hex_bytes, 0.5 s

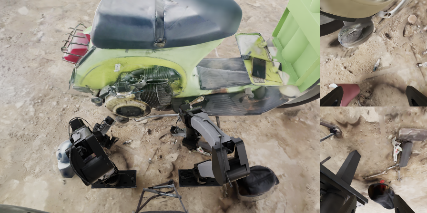R 181 888 305, 17 97 -16, 48 6 88, 54. L -245 923 373, 44 76 47, 77 -5 -64, 92. Camera 1142, 2 86 51, 100 -2 0

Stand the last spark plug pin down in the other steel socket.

5969C67467FB92A95165F65E810A766D48449A3000
